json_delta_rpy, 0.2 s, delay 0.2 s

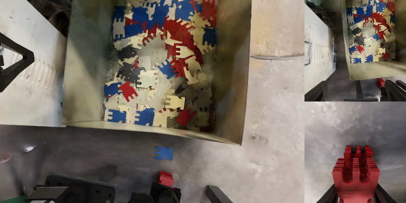R -6 -21 89, 1 0 -100, 9 100 0, 54. L 278 259 591, 45 -2 -89, 0 -100 3, 92. Camera 207 4 803, 16 11 -98, 16 -98 -8

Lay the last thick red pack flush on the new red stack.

{"right": {"position": {"x": -0.2, "y": -0.1, "z": -1.2}, "grip": 0.47}}
